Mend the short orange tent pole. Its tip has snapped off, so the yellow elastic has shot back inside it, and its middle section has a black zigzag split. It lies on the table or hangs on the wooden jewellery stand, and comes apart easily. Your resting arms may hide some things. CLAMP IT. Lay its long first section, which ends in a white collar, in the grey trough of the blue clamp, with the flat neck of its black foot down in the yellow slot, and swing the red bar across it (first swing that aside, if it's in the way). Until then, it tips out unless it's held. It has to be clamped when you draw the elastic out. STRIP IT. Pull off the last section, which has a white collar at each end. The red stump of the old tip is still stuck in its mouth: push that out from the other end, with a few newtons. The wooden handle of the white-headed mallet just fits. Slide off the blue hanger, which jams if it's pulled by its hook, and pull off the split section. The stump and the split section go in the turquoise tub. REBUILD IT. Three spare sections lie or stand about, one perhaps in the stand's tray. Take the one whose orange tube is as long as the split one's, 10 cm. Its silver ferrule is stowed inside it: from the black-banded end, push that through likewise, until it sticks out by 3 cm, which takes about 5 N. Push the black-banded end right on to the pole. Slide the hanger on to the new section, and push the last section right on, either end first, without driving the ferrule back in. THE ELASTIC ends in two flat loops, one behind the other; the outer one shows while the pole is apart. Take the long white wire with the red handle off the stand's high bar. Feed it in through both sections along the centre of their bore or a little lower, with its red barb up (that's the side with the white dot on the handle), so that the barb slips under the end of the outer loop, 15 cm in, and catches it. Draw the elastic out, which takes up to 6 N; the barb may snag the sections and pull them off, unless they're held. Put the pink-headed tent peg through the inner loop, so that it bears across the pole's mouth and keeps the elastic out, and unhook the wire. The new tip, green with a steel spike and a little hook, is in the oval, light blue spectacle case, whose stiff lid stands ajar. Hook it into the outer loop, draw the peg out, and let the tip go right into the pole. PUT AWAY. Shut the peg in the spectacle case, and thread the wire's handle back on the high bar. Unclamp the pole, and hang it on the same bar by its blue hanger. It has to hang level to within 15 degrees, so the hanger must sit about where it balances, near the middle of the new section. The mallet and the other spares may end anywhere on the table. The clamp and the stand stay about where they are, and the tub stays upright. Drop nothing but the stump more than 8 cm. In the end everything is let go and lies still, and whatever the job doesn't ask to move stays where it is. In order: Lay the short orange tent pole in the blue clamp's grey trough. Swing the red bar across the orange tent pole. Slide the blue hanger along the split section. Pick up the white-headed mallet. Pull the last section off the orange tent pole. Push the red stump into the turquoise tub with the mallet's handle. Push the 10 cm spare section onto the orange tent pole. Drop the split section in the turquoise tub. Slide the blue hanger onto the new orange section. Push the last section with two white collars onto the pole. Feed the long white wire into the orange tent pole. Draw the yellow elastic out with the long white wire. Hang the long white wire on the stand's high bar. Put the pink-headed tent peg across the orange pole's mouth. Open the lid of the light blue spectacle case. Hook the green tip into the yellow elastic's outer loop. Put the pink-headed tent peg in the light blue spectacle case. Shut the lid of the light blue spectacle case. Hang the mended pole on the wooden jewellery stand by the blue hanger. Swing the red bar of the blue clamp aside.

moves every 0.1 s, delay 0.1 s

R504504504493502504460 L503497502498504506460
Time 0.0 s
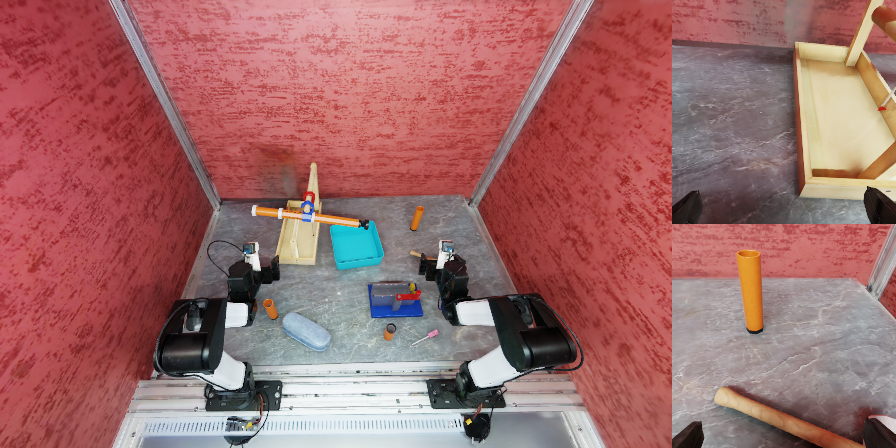C550 R590703381510536593599489493094 L439703376504535593600494498094

R508508507487505508460 L507494505497509513460
R509507508482507511460 L509489506496513518475
R511504505480509514479 L511482507496516521495
R510505496477510515488 L512481504496517522500
R511507488475511515500 L513484500494518522500
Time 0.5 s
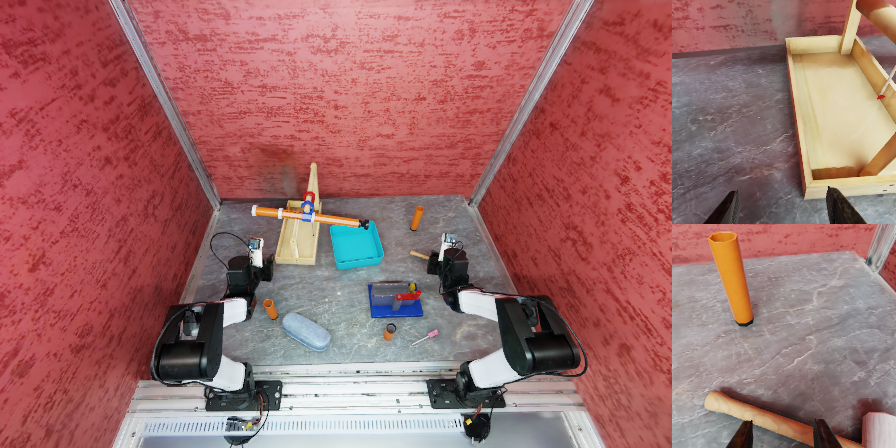C550 R593703384513552584599497486035 L440699379507540591599511487051

R510506479474511515500 L514487496493519522500
R510503473474512515500 L515487493493520522500
R510499466474513514500 L516485492494521521500
R509494462475514514500 L517483491494522521500
R507490455475515513500 L517481492495522521500
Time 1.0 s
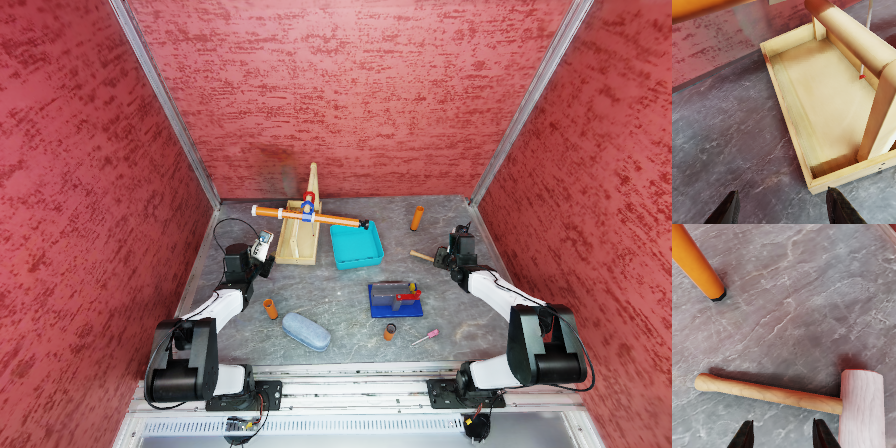C550 R597701378513575564596507472035 L443693378514549586588534467051

R507487451475515513500 L517479493495523520500
R505484447476515512500 L516479495496523519500
R505483444476516512500 L516479497496522518500
R502487452480513509500 L514485496497518514500
R501486451482512508500 L514488498496518512500
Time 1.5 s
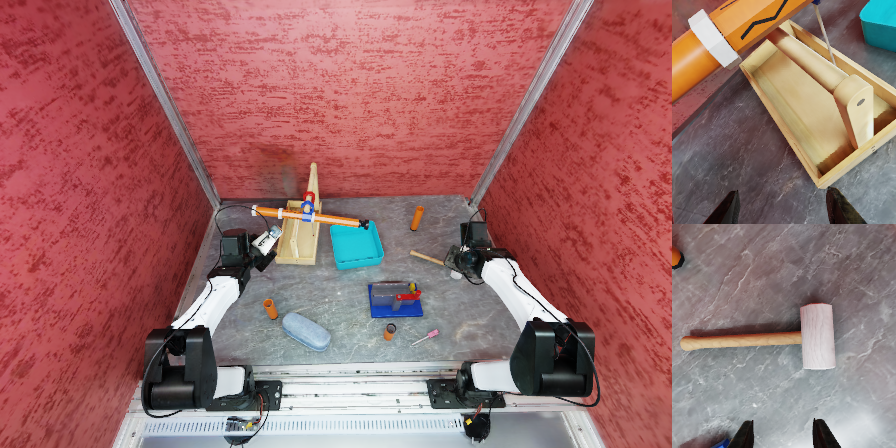C550 R599694364512590541588510453035 L446683380521555581569551448051

R500484450482512508500 L514490500496517512500
R500480452484512507500 L514489502496517511500
R500476452485512507500 L514488505497517511500
R498477449484512506500 L514490505496517510500
R498476445483513506500 L515490507496518510500
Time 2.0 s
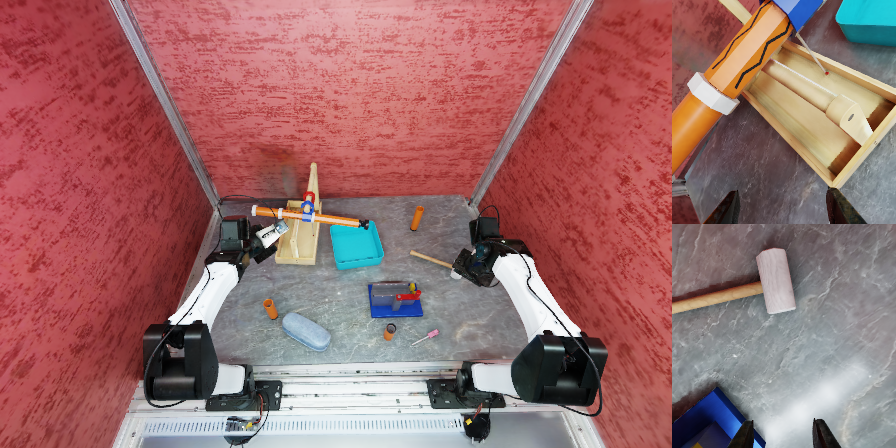C550 R600687350510597524580506440035 L449677383526560576551558437051

R498482457487509505500 L513494502497514507500
R498490469490506504500 L515492505497516509500
R498496480493504502500 L517490509497519511500
R498497487496502501500 L519485517498523512500
R499496492 L519486516498524512500
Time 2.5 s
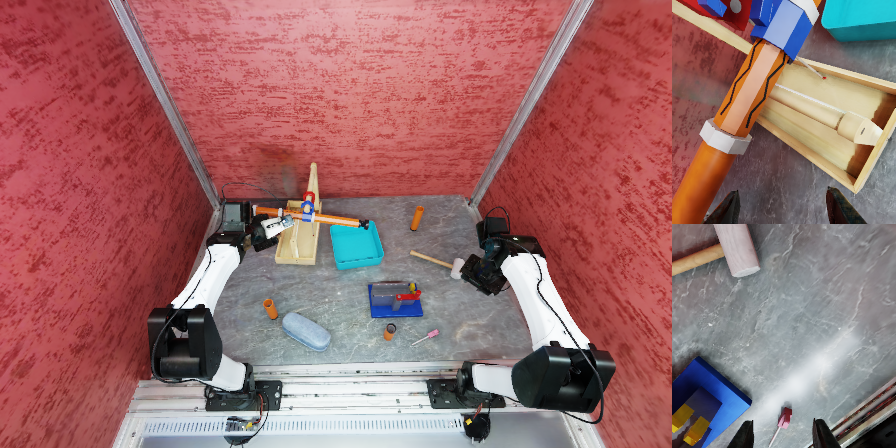C550 R600683341508599513575502434035 L452672390530564571531564429051

R500496494 L516494506497520509500
R499495495 L516498501496519508500
R500496497 L516499499496518507500
R500497498 L516497502497517507500
L514498500497514505500
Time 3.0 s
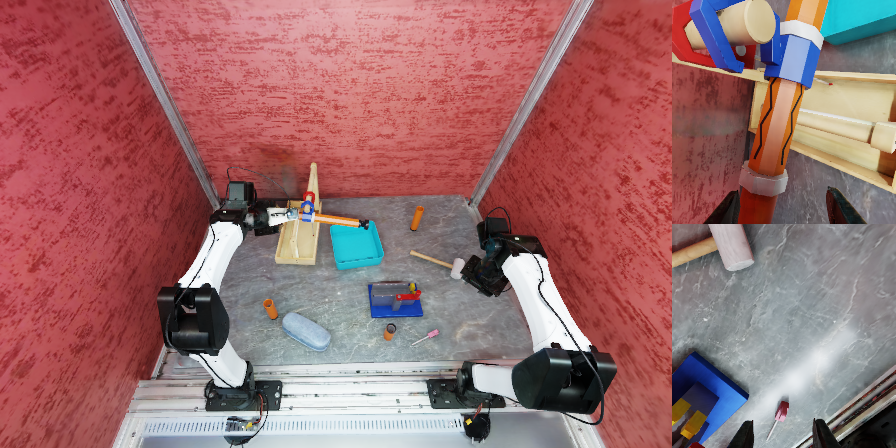C550 R599682339508599512575502434035 L455668396535568564508566426051

L513500498497513504500
L512500498497513503500
L512499499497513503500
L513499500497513503500
L514499499497513503500
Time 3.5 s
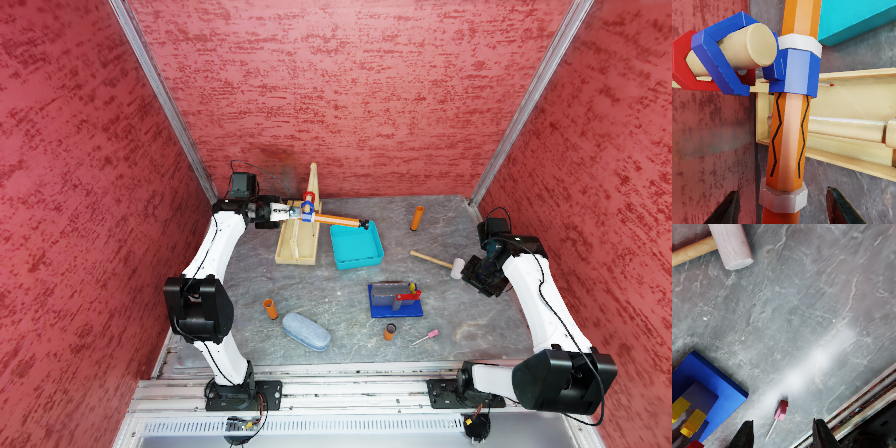C550 R599682339508599512575502434035 L457666399538570560495566425051

L513500497497511501500
L511502494497508500500
L509503493496506499500
L508502493497505498500
L508502494497504498500
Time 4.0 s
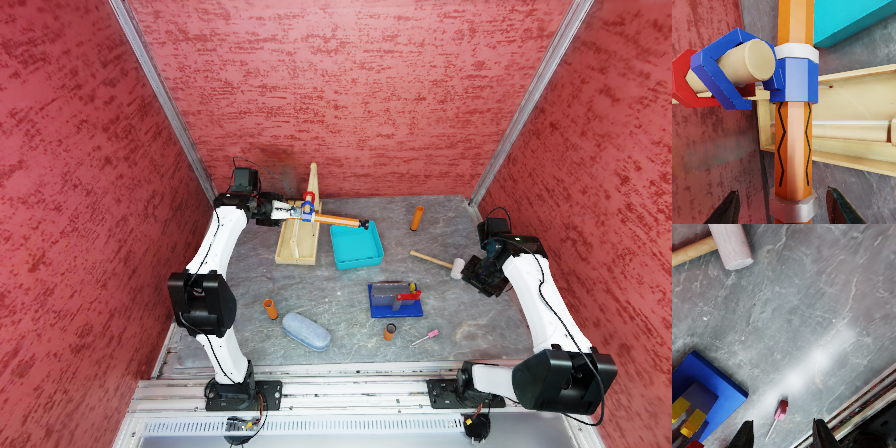C550 R599682339508599512575502434035 L458666400539572558488566426051

L508502495497504498500
L506501496497503498500
L504501498
L502501498
hold
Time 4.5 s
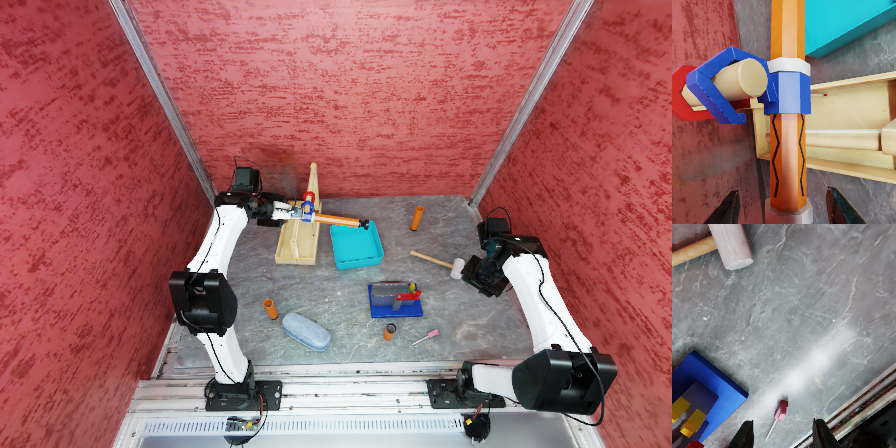C550 R599682339508599512575502434035 L460666399543572554487564425051

hold
hold
hold
L504508505504501500500
L508515509508502500500
L508517509508502500500
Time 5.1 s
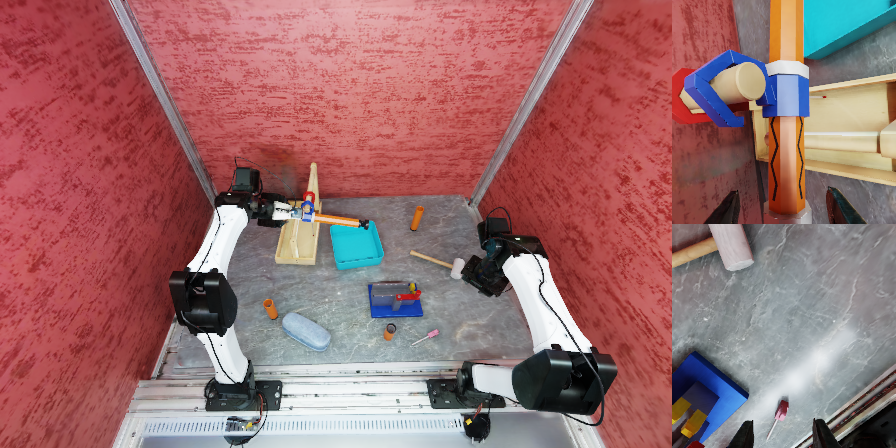C550 R599682339508599512575502434035 L461669399543572554486565425051

L508511510508501500500
L507499514510500500500
L506498513509500500500
L504501509506500500500
L502503508504499500500
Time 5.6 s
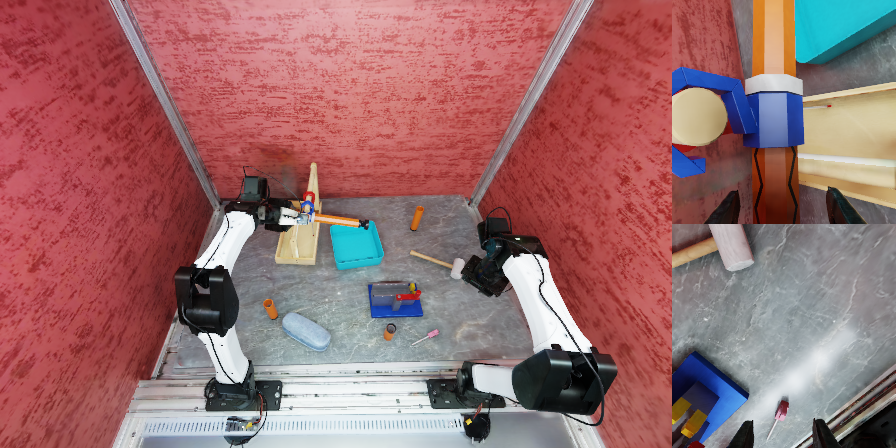C550 R599682339508599512575502434035 L465673402545569557484569429051

L501506508503498500500
L502509508
L503513508
L502514508
L500511506
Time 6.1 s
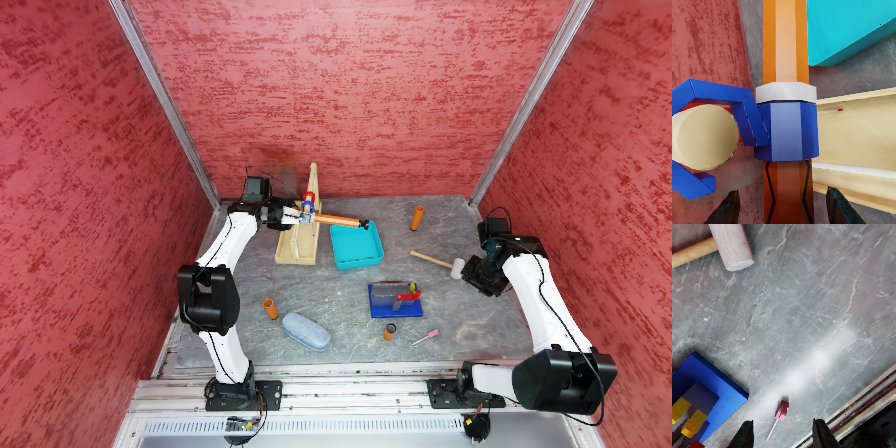C550 R599682339508599512575502434035 L466674404546567559484571432051

L498509504
L497507503499497501500
L497506503499497501500
L497507502499497501500
L497506502499497501500
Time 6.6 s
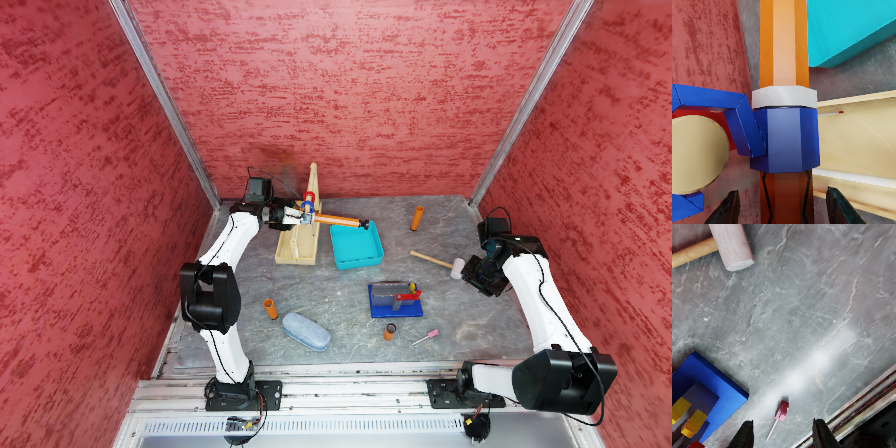C550 R599682339508599512575502434035 L467675405546567558484571431051

L497504502
L498504502500498501460
L498504501500499501460
L499503500500499500469
L499502500500500500473
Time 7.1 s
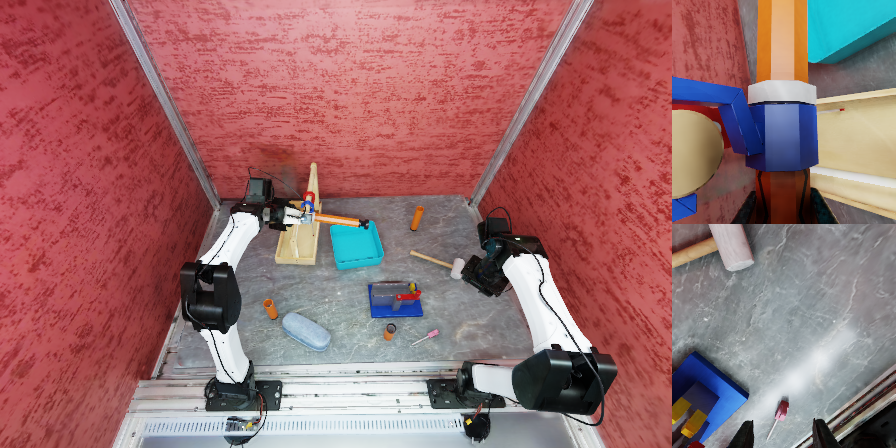C550 R599682339508599512575502434035 L466676406544567560485571431028

L499503499499500501473
L499503498499500501473
L499503498
L499503498
L499503498
L499503498
L499502498
L499503498
L499502498
L499503498
L499502498
L500502498
L500502498
L500502498
L500502498
L500501498
L500498499
L500495499
L500492499
L500489499
L499489493
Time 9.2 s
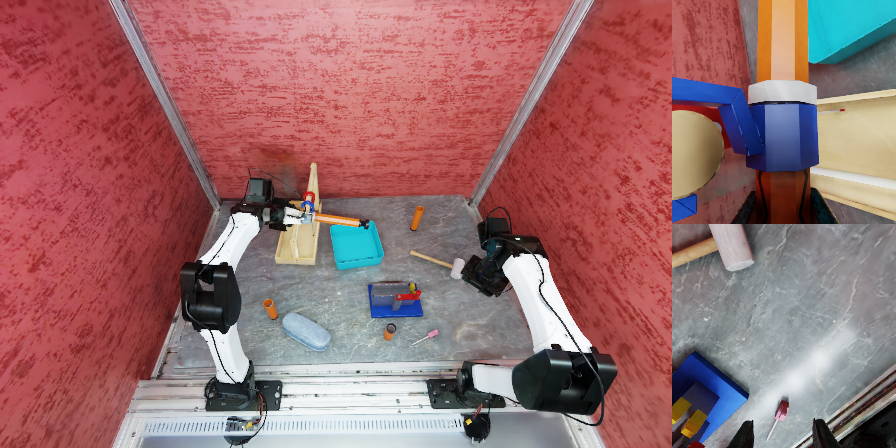C550 R599682339508599512575502434035 L466676405544567559485570430028

L499489488
L498490482
L498491477
L498492477
L498492477
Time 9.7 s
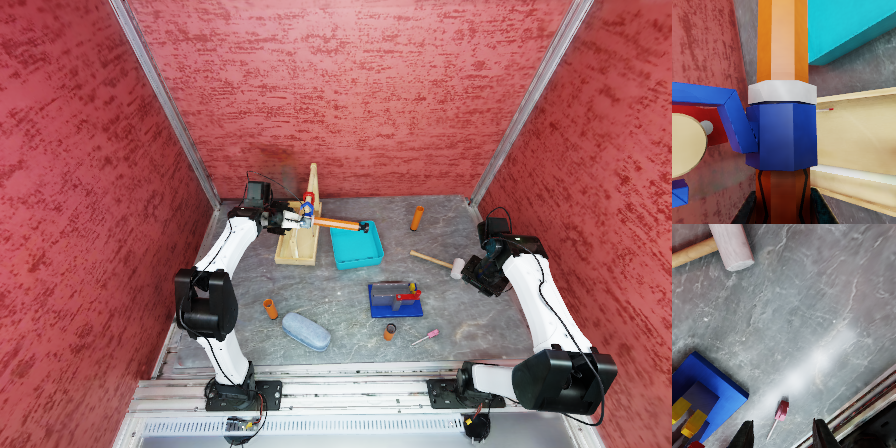C550 R599682339508599512575502434035 L465675399543568560485571431028

L498489475
L499486472
L502482472501498497490
L506478473502495495490
L517472476506493491490
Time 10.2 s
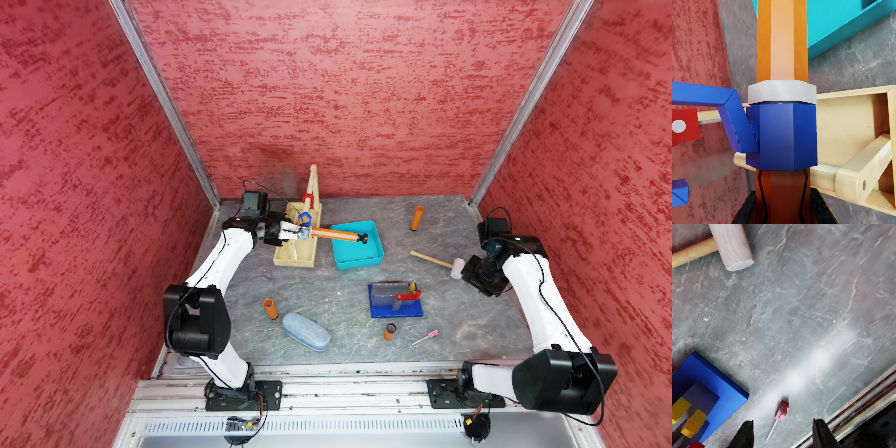C550 R599682339508599512575502434035 L464680386540574554484564425028

L529456484513491487490
L536448487517492484490
L539446491519492483490
L528449502518493485490
L528452501517493485490
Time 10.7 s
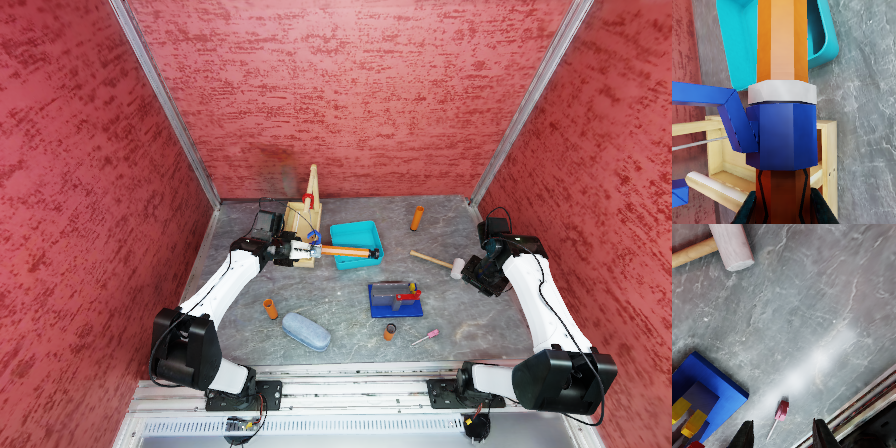C550 R599682339508599512575502434034 L475681372540573555492562422028

L531452499517492484490
L525452502517493485490
L531450498518495484490
L533449498518494483490
L527450502518495484490
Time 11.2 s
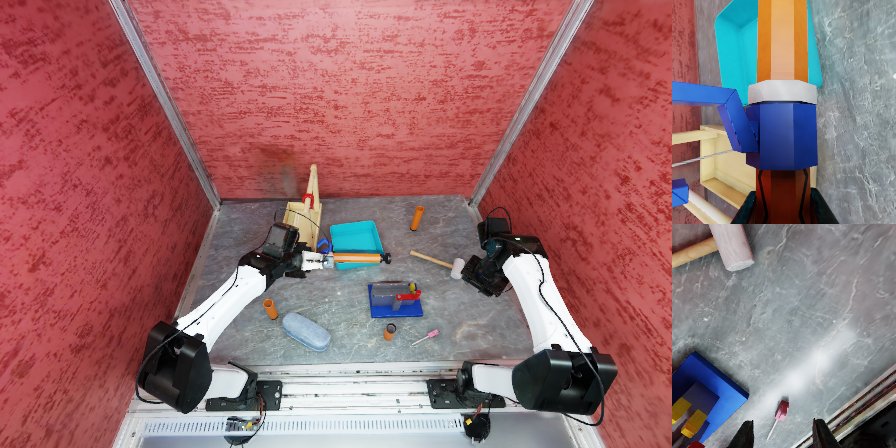C550 R599682339508599512575502434034 L482682364539571558498564423028

L531452499517497484490
L532453500517497483490
L534456497517497484490
L537458494516499484490
L535458497516498484490
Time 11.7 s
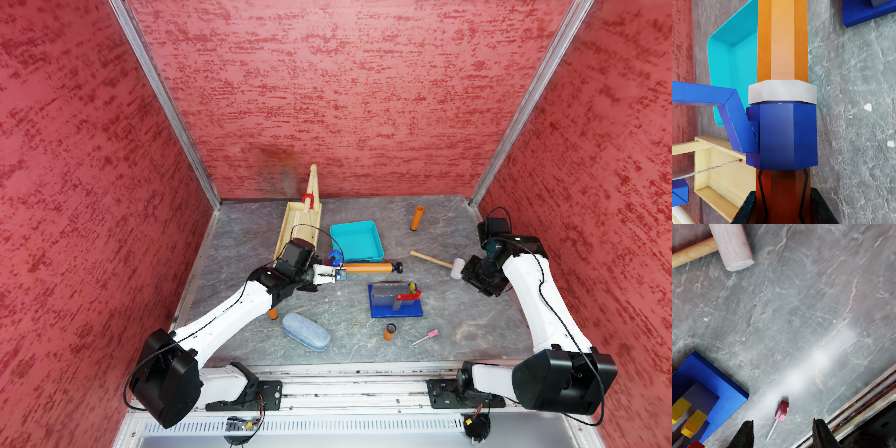C550 R599682339508599512575502434034 L492685355540570559497565424028

L531457502515496483490
L527454507515496483490
L525453509514497482490
L524453510514499482490
L524455508513500483490
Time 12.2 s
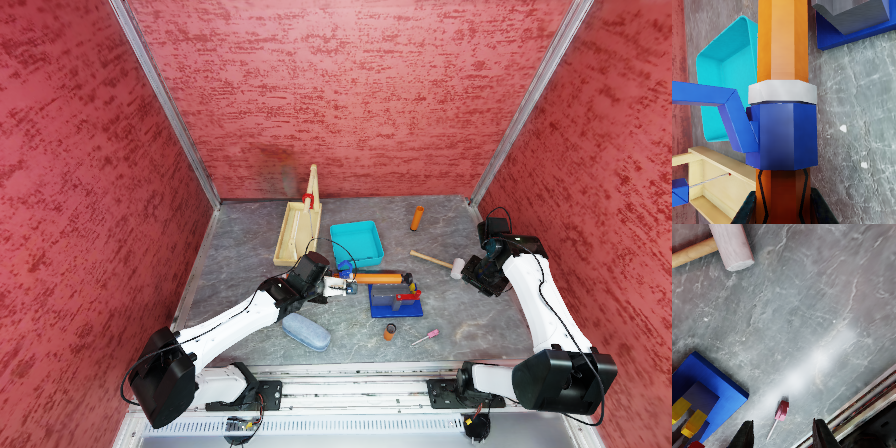C550 R599682339508599512575502434034 L497688350540570560497566425028

L523455508512501483490
L524454508512501483490
L523455508512501483490
L523456508511501483490
L523457507511501483490
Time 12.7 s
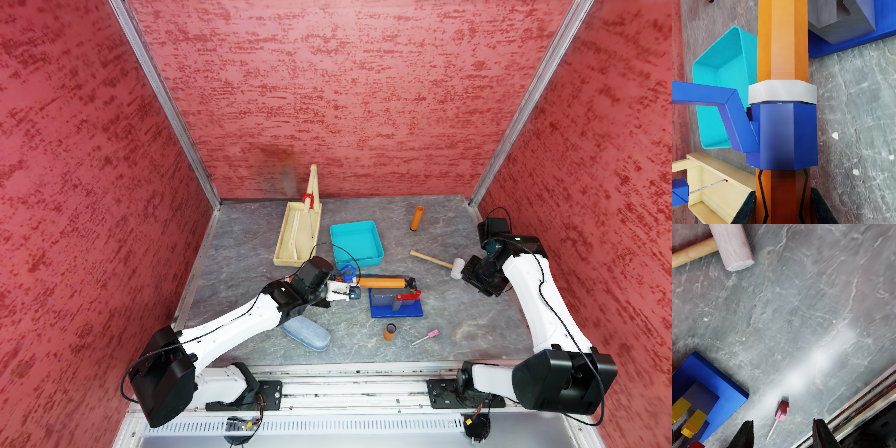C550 R599682339508599512575502434034 L499689347541570559494566425028

L522455510511500483490
L521455510511500483490
L520454512511500483490
L519454513511500483490
L519454513511500483490
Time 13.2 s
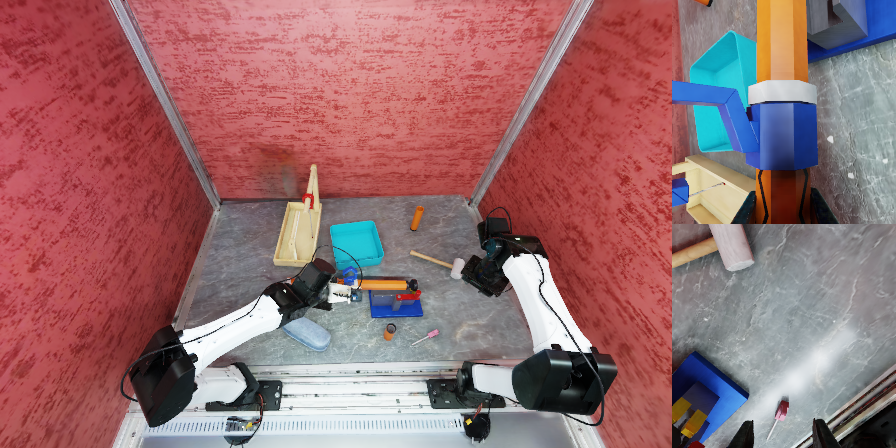C550 R599682339508599512575502434034 L500689346541570559494566425028

L519454513511500483490
L518456513511500484490
L517460512510500486490
L515467510508501488490
L512475508506501491490
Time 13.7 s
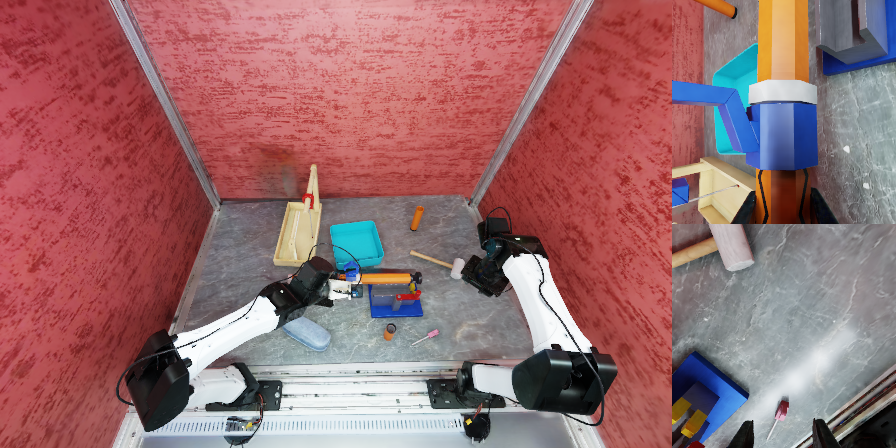C550 R599682339508599512575502434034 L503682348547562563501571430028

L508485505504501494490
L504493503502500497490
L501498502
hold
hold
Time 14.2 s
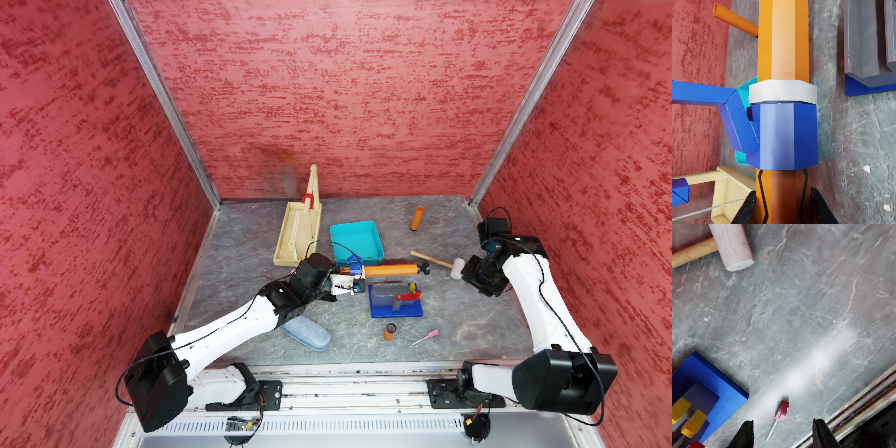C550 R599682339508599512575502434034 L505678350551556565505574432028

hold
L501502503502500499490
L503503506504501497490
L502510504504501497490
L499522501
L495532498
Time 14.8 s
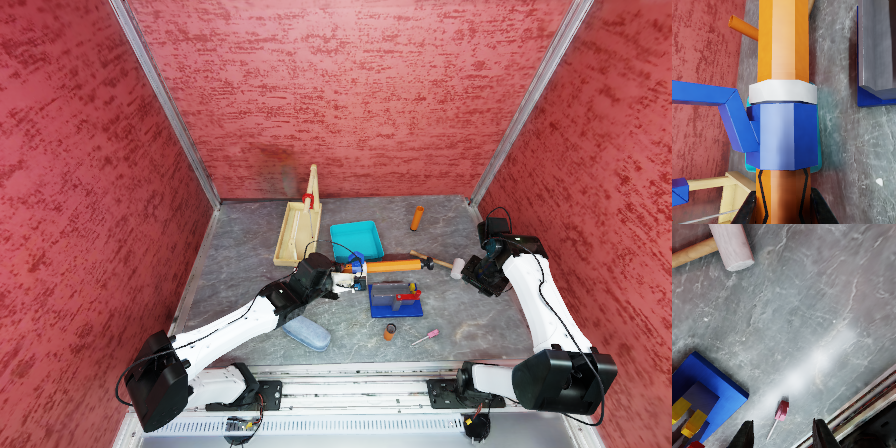C550 R599682339508599512575502434034 L507677351554550567509576436028

L494534497499501503490
R485502500 L495532497499500503490
R470504501499500500500 L496531497499500503490
R470505500 L496527498498500504490
R468506498498502499500 L496528497498500504490
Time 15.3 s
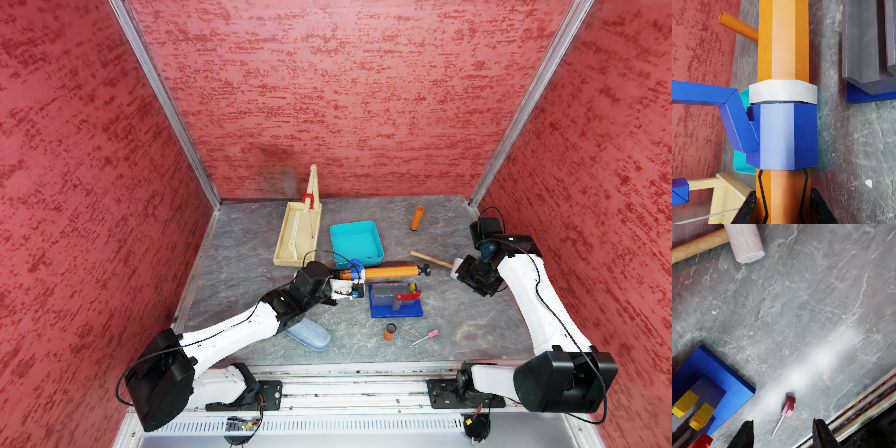C550 R592682340507599513577503437034 L506684350554551567508576436028

R468508497497504499500 L496529496498500505490
R474507497497504498500 L495529496498500505490
R472507496497504498500 L494530496497499505490
R470506497497505497500 L494530495497499505490
R476505497498504497500 L494527495497499505490
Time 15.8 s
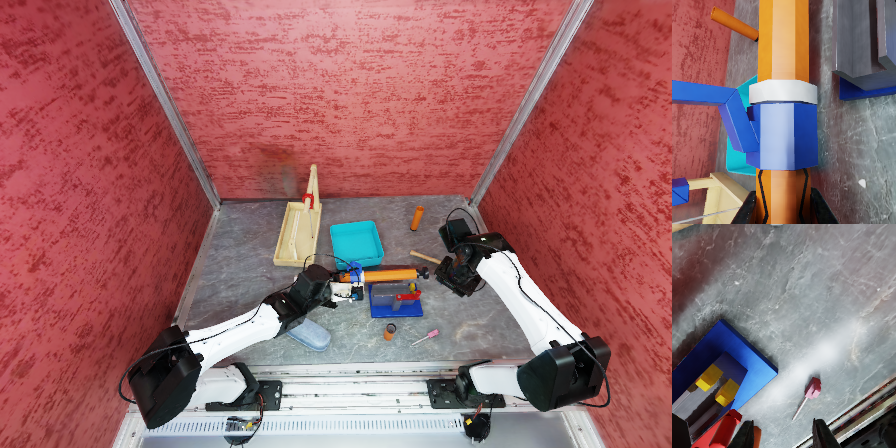C550 R579684339507599511577502436034 L506687350554551567508576436028

R474505498498504498500 L494529494496500506490
R478504497498505498500 L493529493496500506490
R476503498499504497500 L492530492496500507490
R483503498499503497500 L492528493496500507490
R488502498499503497500 L494525494496500506490
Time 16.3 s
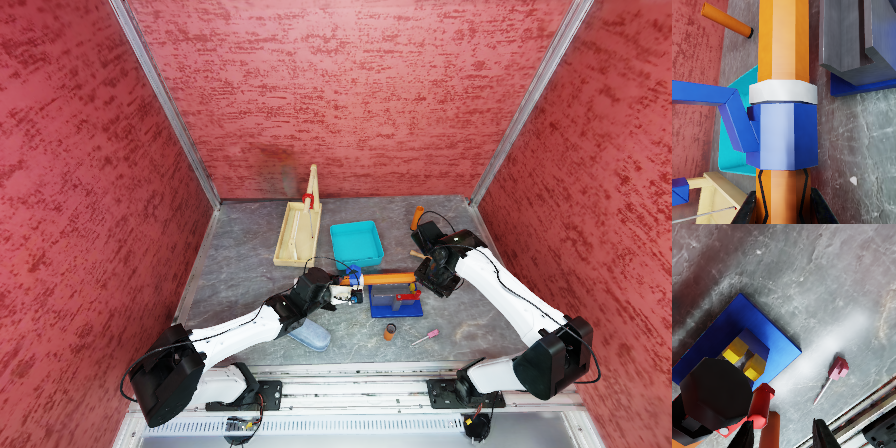C550 R567686339507599509577501436034 L505690349554553566507575434028

R491502499499503497500 L494523495497500506490
R490502499499502497500 L494522495497500505490
R491503497499502497500 L494522495497500505490
R493502497499502497500 L494522495497500505490
R494502498499501497500 L494519495497500505490
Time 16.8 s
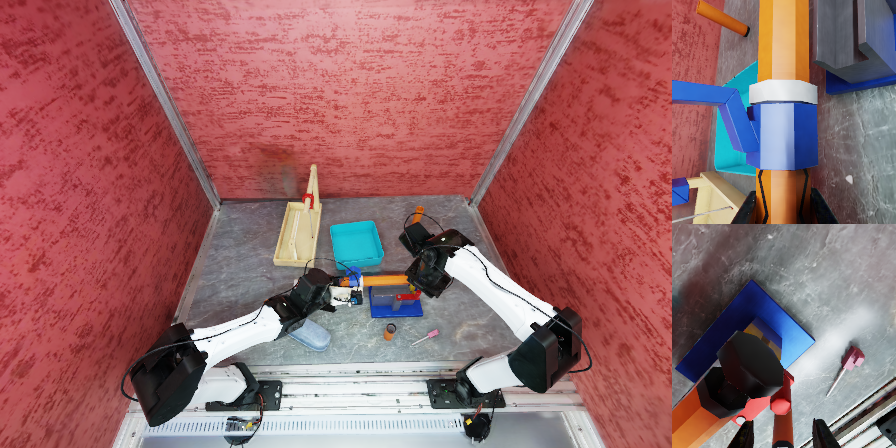C550 R562686339507599509575501434034 L504693348553554565506574433028

R494501498499501497500 L496512497499500504490
R494502498499501497500 L498504499
R496502497499501497500
R499502497499501496500
R502501498499500496500
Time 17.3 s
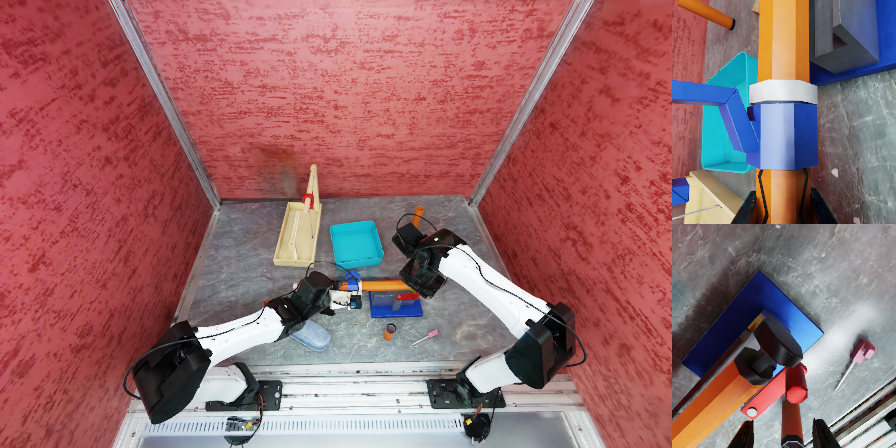C550 R559687339507599509575501434034 L504696347552556564503574433028

R503501498499500496500
R504501498499500497500
R504501497499500497500
R503501497499500497500
R503501497
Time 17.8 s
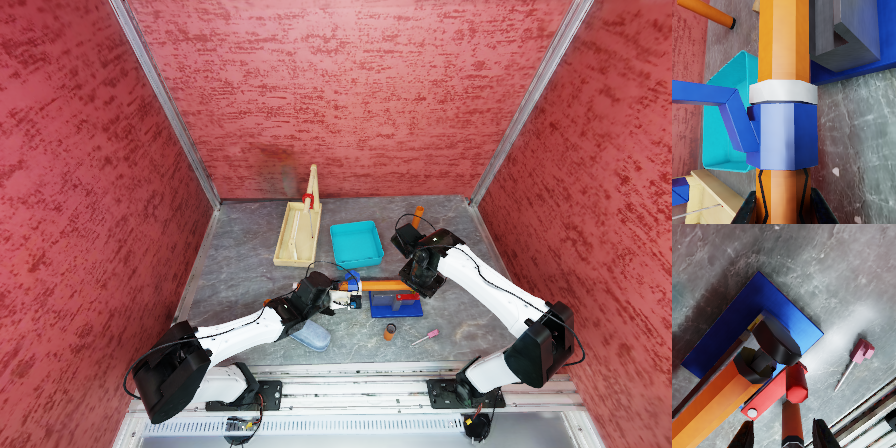C550 R560687339509599509575499433034 L504696347552556564503574433028

R502501498
hold
hold
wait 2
L501502501500499499490
L502503502501498498490
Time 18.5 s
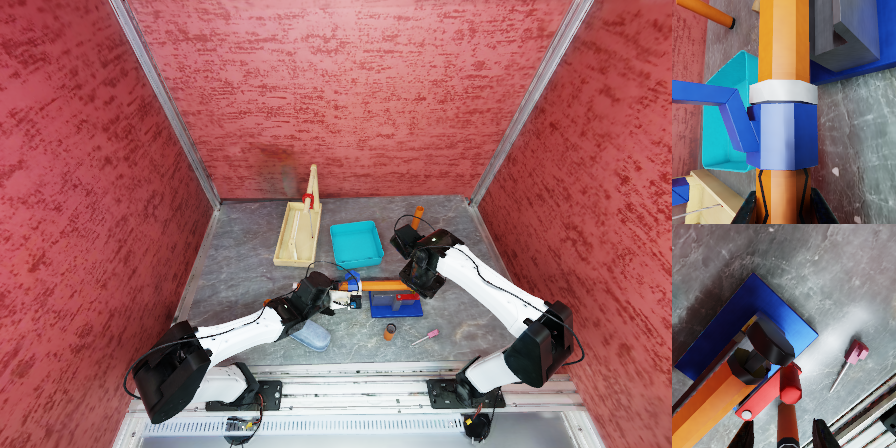C550 R560687339510599508575498433034 L504696347552557564503574433028

L502505502502498498490
L503505502502498498490
L503503503502498497490
L502503503502498498490
L502503503502499498490
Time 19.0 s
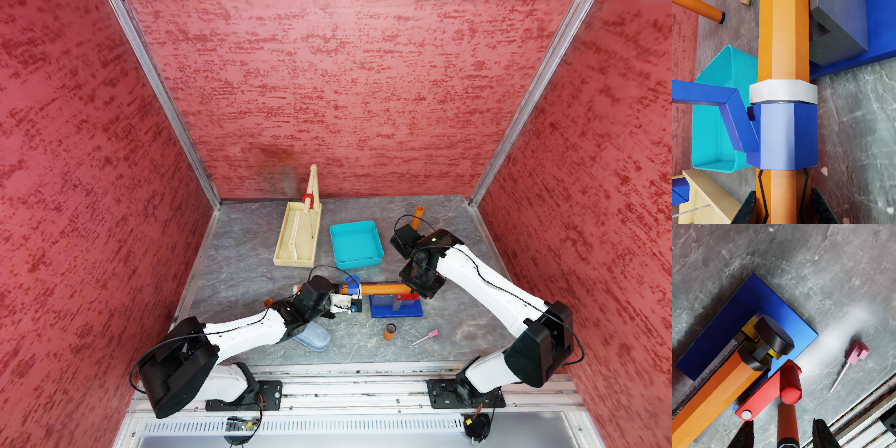C550 R560687339510599508575498433034 L504701346550558564502574432028

L502503503
L502503503
L502503503
L502503502501499499490
L501504502
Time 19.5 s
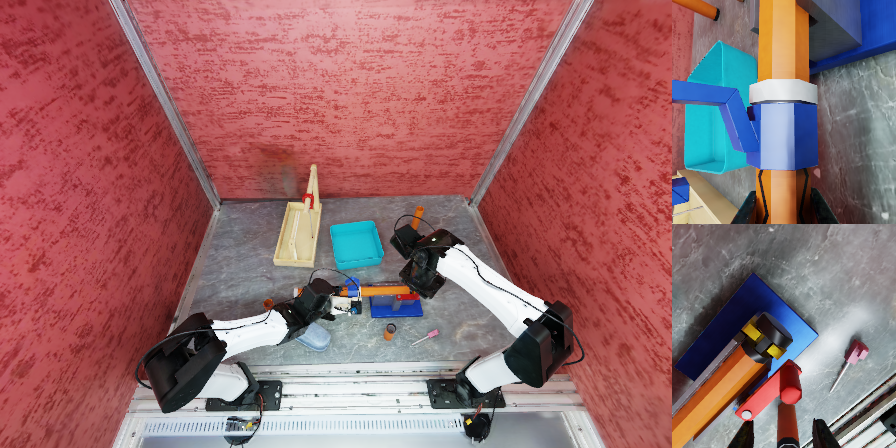C550 R560687339510599508575498433034 L504704346550558564502574432028

L501505501500499500490
L500505500
L499505500
L498504500
L498504500
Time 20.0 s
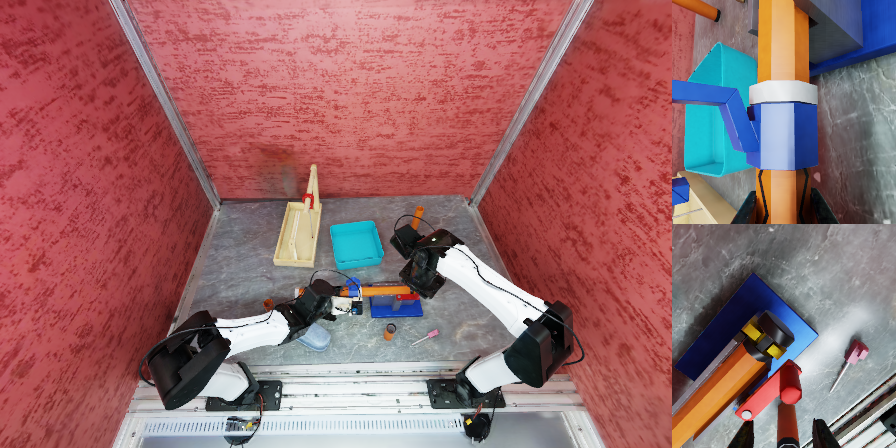C550 R560687339510599508575498433034 L504704347550557565502574433028

L498504500
L498504500
L498504500
L498504500
L498503500
L498503500
L498503500
L498503500
L498502500
L498502500
L498502500
L498502500
L498502500
L498502500
L499502499
L499502499
L499502499
L498502500
L498502500
L498502500
L499502499
L499502499
L499502500
L498502500
R502507501 L499501500500500502490
R504513502 L499500499500500504490
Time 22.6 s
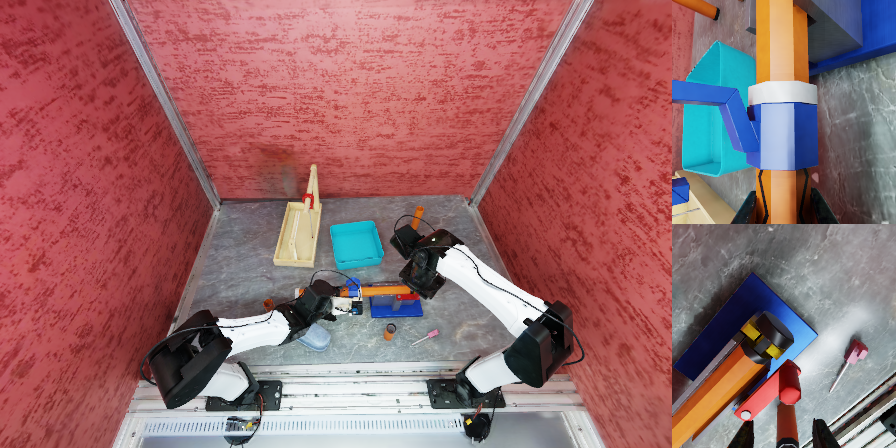C550 R560687339510599508575497433034 L504705347550557565503574433028

R505518502 L499500499500500503490
R504518504
R504517506
R503516506
R501509506503499502486
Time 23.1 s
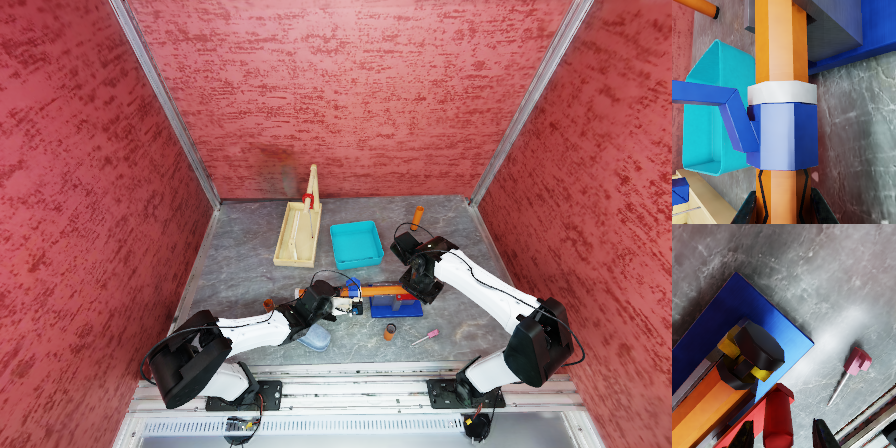C550 R563696338512599505574495433034 L504705347549558565502574433028

R500502506503499502486
R499497506503499502492
R500496503
R500496502
R500496502
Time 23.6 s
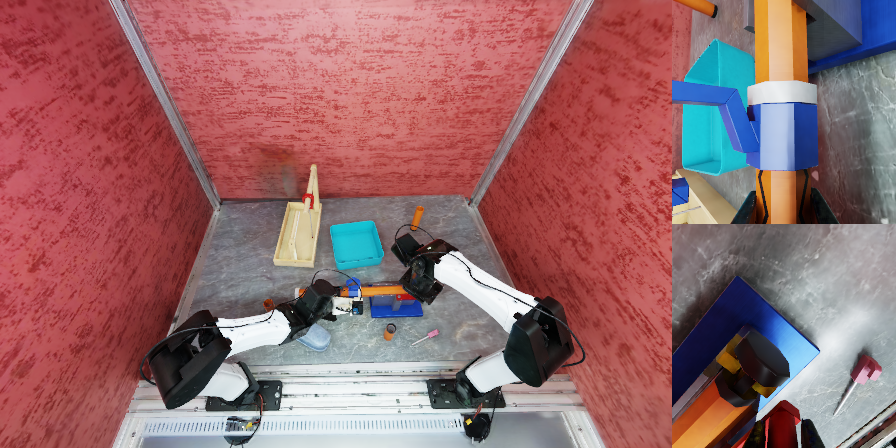C550 R562698339511599507574497433021 L504705347548558565502574433028

R499497509
R497498517
R493498523
R489499526
R484500525
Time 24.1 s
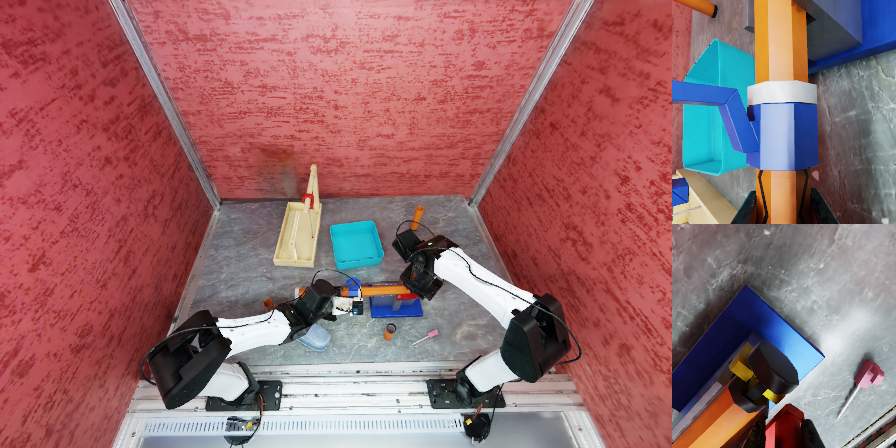C550 R563697343511599506574496433021 L504705347548558565501574433028

R479499525
R475499522
R470499523503499503500
R469498524506499505500
R465498526509499507500
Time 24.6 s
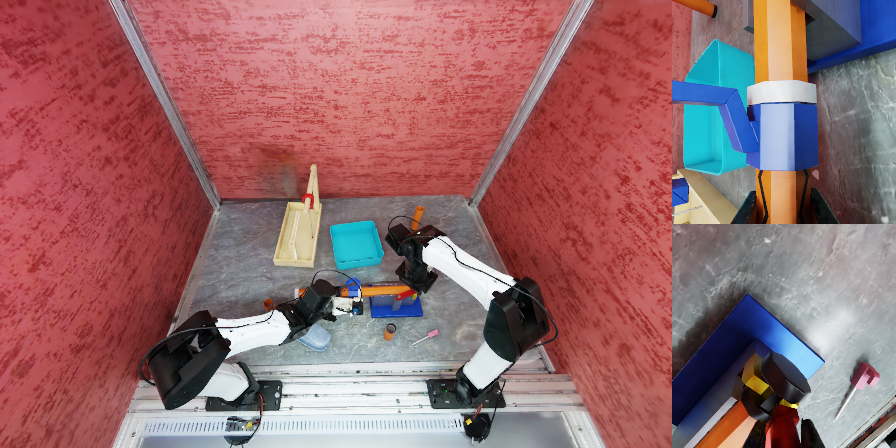C550 R562697345519598498573484434021 L504704346548558565501574433028

R461498527511499509500
R458498528511499511500
R457497529511499512500
R454497529512499514500
R451497530513499515500
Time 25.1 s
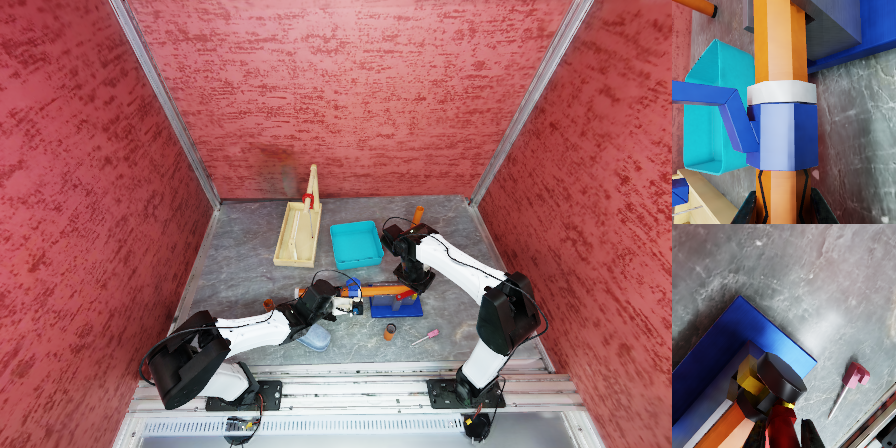C550 R562697345524597496572479434021 L504704346548558565501574433028

R449497531513499515500
R446497531513499516500
R445497531514498517500
R445497531515498519500
R445497531515498520500
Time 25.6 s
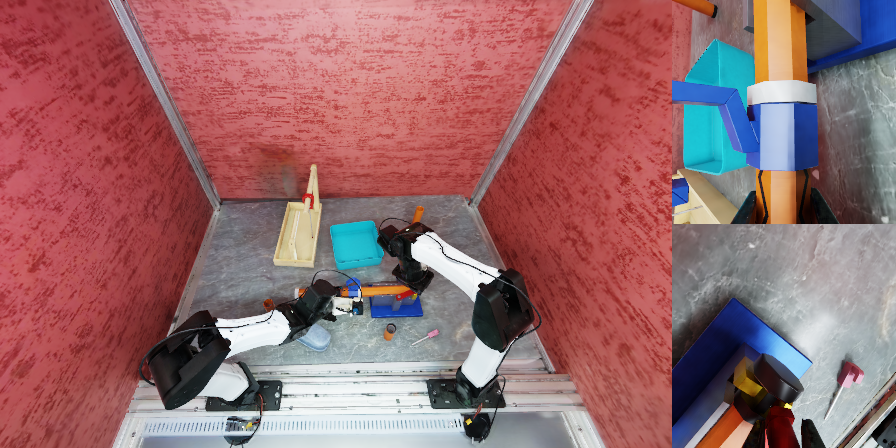C550 R563697345528596494571475434021 L504704346548558565501574433028

R445497531515498520500
R445497531515498520500
R445497531515498520500
R445497531515498520500
R445497531515497520500
R445497531514497520500
R454497530515498520500
R462497529515498520500
R469497527515498520500
R476497524514498520500
R481498519513498518500
R488498514512498514500
R492499508511498510500
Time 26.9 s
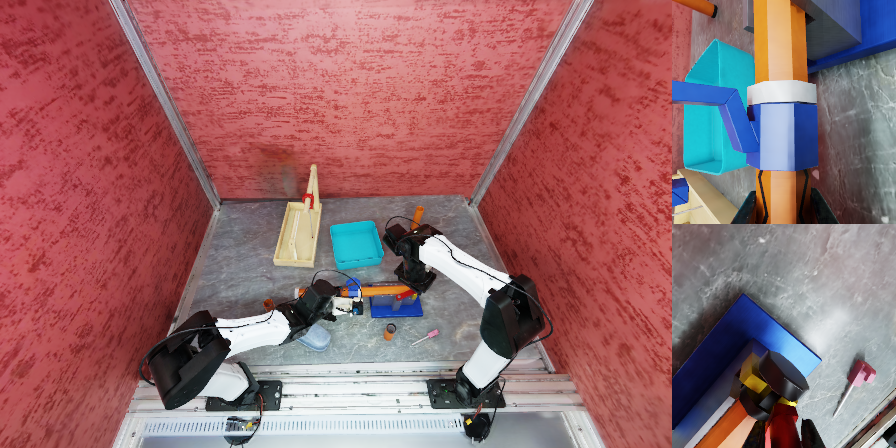C550 R562697345517598500573487433021 L504704346548558565501574433028

R497499503508498508500
R497499502506499505500
R498500497503499503500 L500500500499501501490
R499501494 L500500500499500502490
R500501491 L500500500499500503490
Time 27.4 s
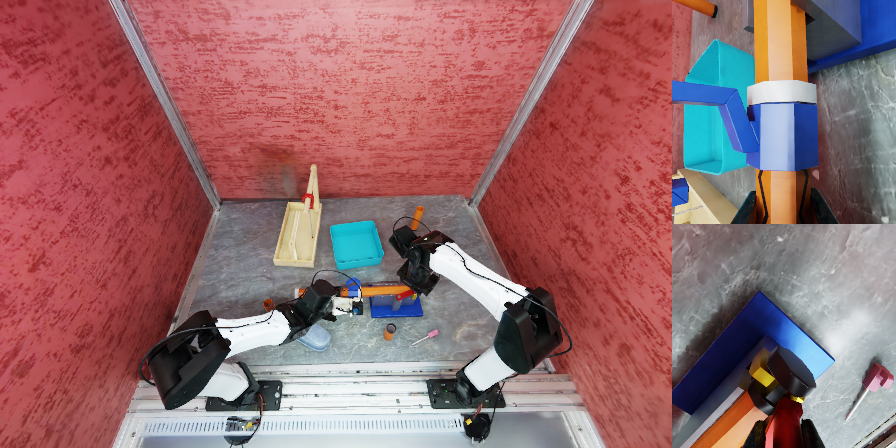C550 R561697345511599507574497433021 L504704346548558565501574433028

R500500493
R500500492
R500501491 L500499501500500503490
R501501488 L500499501500500504490
R502501487 L500499501500500504490
